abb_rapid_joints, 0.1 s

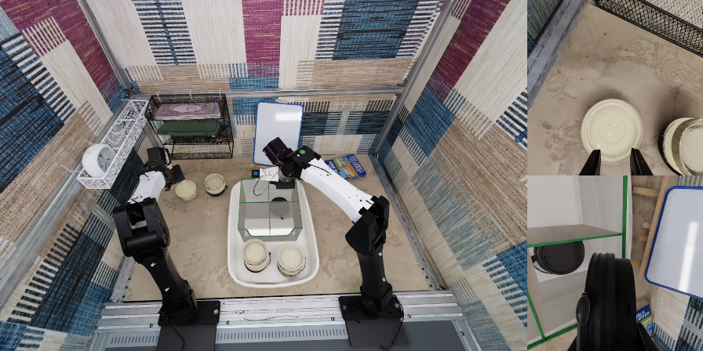R joints 41 117 123 -69 18 -52, 404 -31 227, 51 4 -86, 86 -4 51, 27. L joints 15 109 87 -29 5 -10, 494 422 148, 61 8 -79, 34 -93 17, 25. Camera -138 43 891, 64 0 -77, -3 -100 -2
T_ROB_R: MoveAbsJ [40.8,117.3,122.9,-69.2,18.0,-52.1], vmax, fine, tool0;
T_ROB_R: g_MoveTo 27.3;
T_ROB_L: MoveAbsJ [14.9,108.8,87.3,-29.3,4.5,-10.1], vmax, fine, tool0;
T_ROB_L: g_MoveTo 24.8;

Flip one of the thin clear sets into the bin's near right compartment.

T_ROB_R: MoveAbsJ [41.1,116.9,123.2,-69.8,20.3,-53.1], vmax, fine, tool0;
T_ROB_R: g_MoveTo 13.6;
T_ROB_L: MoveAbsJ [15.5,113.1,89.8,-33.8,0.8,-7.4], vmax, fine, tool0;
T_ROB_L: g_MoveTo 25.2;
